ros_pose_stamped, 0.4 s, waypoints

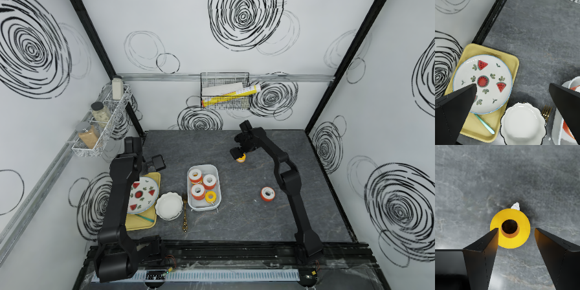R 519 -99 57, 27 15 -95, 50 -86 1, 43. L 288 369 240, 48 21 -85, 41 -91 1, 85. Camera -123 58 896, 64 -1 -77, -1 -100 0
right_pose: {position: {x: 0.5189, y: -0.0985, z: 0.0567}, orientation: {x: -0.954, y: -0.258, z: -0.149, w: 0.037}}
right_gripper: {position: 0.0431}
left_pose: {position: {x: 0.2876, y: 0.3691, z: 0.2397}, orientation: {x: -0.941, y: -0.202, z: -0.267, w: 0.054}}
left_gripper: {position: 0.0854}

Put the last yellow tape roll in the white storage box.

right_pose: {position: {x: 0.5164, y: -0.0924, z: 0.0583}, orientation: {x: -0.953, y: -0.262, z: -0.150, w: 0.039}}
right_gripper: {position: 0.0429}
left_pose: {position: {x: 0.2875, y: 0.3692, z: 0.2398}, orientation: {x: -0.941, y: -0.203, z: -0.267, w: 0.054}}
left_gripper: {position: 0.0853}
